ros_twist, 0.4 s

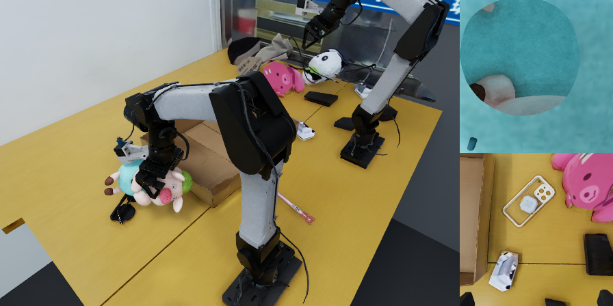R 276 -349 310, 45 1 -89, 3 -100 1, 95. L 313 322 121, 12 11 -99, 42 -91 -5, 85. Camera -134 586 651, 48 -58 -66, -77 -64 1

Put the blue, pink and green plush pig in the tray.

right_twist: {linear: {x: 0.000, y: 0.000, z: 0.000}, angular: {x: 0.00, y: 0.00, z: 0.00}}
right_gripper: {position: 0.095}
left_twist: {linear: {x: 0.001, y: 0.000, z: 0.000}, angular: {x: -0.01, y: 0.01, z: 0.01}}
left_gripper: {position: 0.078}
